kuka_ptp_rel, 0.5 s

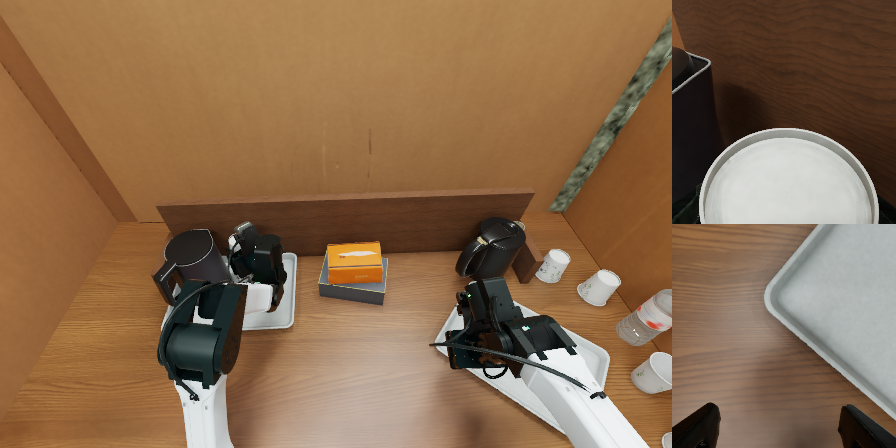R joints 8 62 50 -60 2 7, 220 -227 152, 32 0 -95, 1 -100 1, 54. L joints -9 121 64 40 -49 -10, 528 296 143, 74 65 -20, 65 -76 -4, 59. Camera -43 31 820, 69 0 -73, -2 -100 -2

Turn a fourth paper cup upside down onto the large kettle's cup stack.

R: GRIP(54.0)
L: PTP_REL {A1 0.06, A2 -0.48, A3 -0.09, A4 -0.23, A5 -0.20, A6 -0.62}
L: GRIP(88.0)
